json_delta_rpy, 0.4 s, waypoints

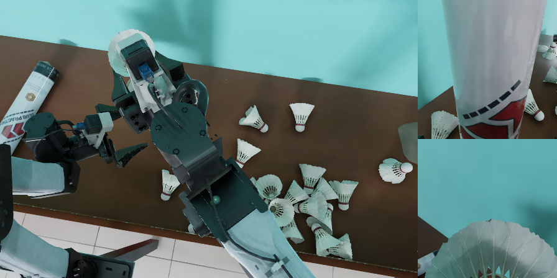R 363 117 484, 77 63 -12, 64 -77 1, 58. L 336 173 224, 53 -84 -11, -85 -53 0, 92. Camera 160 -26 887, 26 4 -97, 16 -99 0

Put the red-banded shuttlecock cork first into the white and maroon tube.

{"right": {"position": {"x": -1.5, "y": 0.7, "z": -33.9}, "rotation": {"roll": 0.1, "pitch": -0.2, "yaw": 0.5}, "grip": 0.58}, "left": {"position": {"x": 19.6, "y": -37.7, "z": -2.1}, "rotation": {"roll": -0.5, "pitch": 0.3, "yaw": -1.4}}}
